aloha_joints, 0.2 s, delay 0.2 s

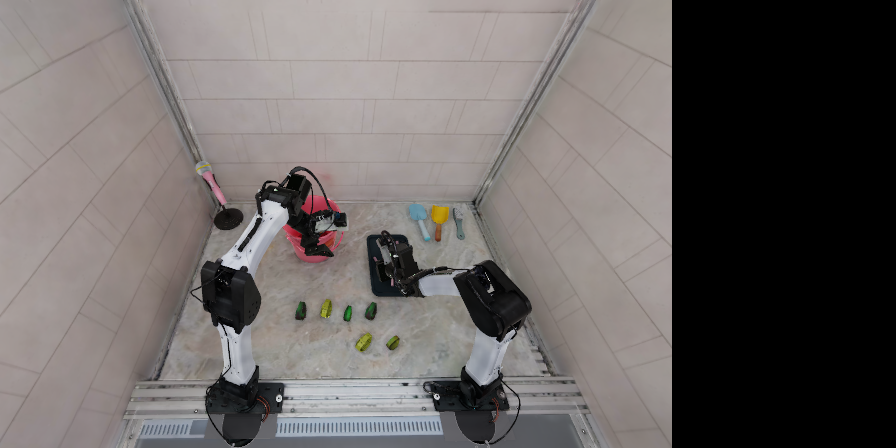R joints 27 108 48 19 3 3, 416 -109 31, 71 28 -65, -37 93 -1, 27. L joints -18 111 112 -73 38 74, 368 72 227, 2 -65 -76, 98 -12 13, 86. Camera -127 66 892, 65 -1 -76, -1 -100 0
[-0.315, 1.943, 1.954, -1.282, 0.659, 1.297, 0.92, 0.466, 1.879, 0.844, 0.332, 0.060, 0.055, 0.29]

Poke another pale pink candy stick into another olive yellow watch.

[-0.491, 1.795, 1.520, -1.188, 0.705, 1.529, 0.93, 0.458, 1.898, 0.828, 0.356, 0.023, 0.033, 0.29]
